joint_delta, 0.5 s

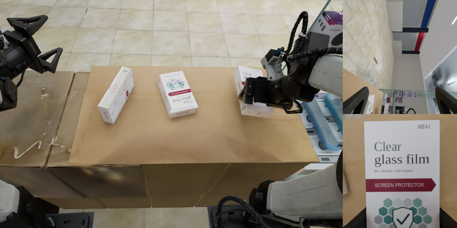R joints -20 82 47 -31 -16 -10, 311 -301 76, 45 14 -88, -6 -98 -18, 82. L joints 19 104 41 61 50 -89, 449 258 184, 86 -51 -2, 2 0 100, 93. Camera -52 -20 558, 55 -6 -84, -5 -100 4

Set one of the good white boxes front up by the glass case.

R483496438574583434498 L500500500498500500501
